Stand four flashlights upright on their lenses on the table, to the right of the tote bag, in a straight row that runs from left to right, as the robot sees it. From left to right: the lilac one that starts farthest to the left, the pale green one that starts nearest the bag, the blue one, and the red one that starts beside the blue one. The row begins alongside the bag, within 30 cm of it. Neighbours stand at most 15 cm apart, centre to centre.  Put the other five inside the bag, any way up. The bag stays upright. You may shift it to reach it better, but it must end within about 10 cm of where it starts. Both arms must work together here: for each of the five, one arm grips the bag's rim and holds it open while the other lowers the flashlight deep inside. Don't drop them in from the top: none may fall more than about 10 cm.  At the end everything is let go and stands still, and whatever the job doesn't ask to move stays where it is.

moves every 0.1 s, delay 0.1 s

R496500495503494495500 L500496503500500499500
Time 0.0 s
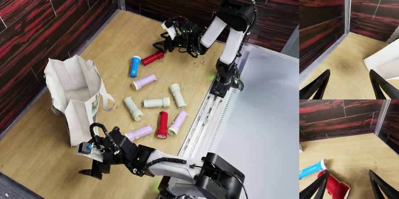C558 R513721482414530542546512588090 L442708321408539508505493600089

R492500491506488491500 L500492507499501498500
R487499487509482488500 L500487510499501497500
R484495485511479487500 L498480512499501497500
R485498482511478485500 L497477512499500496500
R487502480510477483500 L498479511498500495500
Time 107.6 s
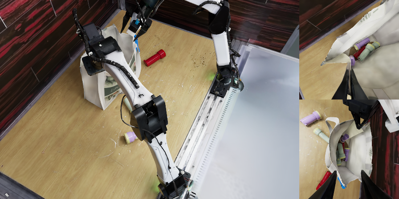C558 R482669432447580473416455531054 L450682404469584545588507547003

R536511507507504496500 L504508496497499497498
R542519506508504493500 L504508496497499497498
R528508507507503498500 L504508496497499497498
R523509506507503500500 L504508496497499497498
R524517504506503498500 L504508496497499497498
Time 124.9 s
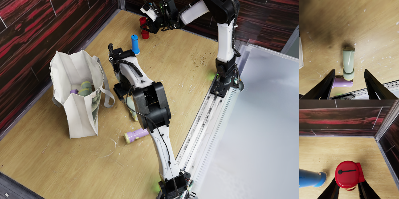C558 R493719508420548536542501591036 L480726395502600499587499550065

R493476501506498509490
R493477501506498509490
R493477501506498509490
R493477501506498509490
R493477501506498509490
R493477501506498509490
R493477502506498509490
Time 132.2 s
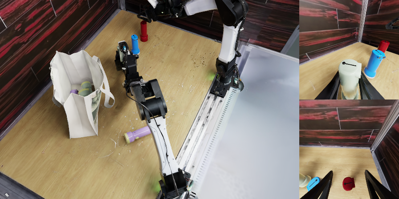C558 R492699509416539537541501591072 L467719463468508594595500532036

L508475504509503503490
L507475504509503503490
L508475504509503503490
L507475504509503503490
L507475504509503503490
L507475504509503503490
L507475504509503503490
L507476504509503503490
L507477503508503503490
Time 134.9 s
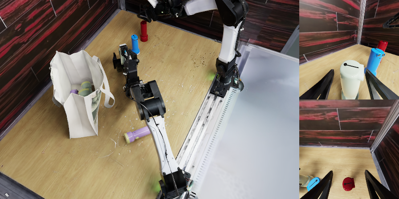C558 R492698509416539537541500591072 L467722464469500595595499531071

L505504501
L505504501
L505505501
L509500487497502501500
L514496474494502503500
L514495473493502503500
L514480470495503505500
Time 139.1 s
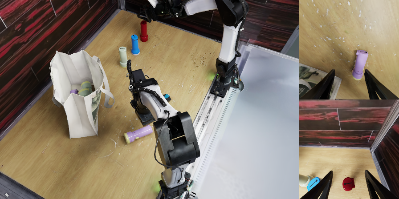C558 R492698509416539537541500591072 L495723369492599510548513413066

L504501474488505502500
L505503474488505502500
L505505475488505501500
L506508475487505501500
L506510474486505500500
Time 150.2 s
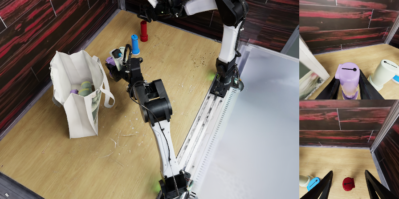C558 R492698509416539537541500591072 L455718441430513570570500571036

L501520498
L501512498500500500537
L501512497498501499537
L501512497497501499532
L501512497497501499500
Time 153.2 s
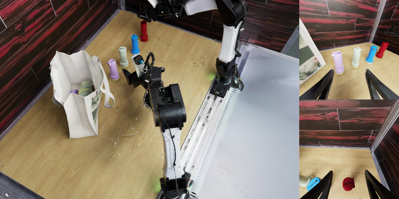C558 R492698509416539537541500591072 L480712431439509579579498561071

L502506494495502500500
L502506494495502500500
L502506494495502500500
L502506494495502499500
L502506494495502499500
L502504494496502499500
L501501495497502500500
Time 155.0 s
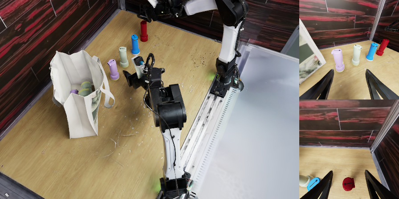C558 R492698509416539537541500591072 L480713430440512579580499561071

L501500498
L501501498
L500501498
hold
hold
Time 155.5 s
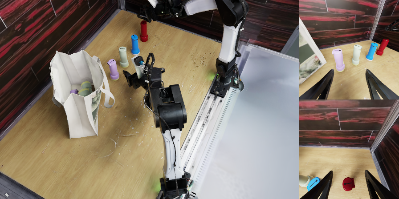C558 R492698509416539537541500591072 L480713430440512579580500560071

hold
hold
hold
hold
hold
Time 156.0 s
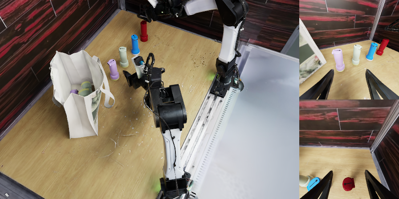C558 R492698509416539537541500591072 L480713430440512579580500560071

done
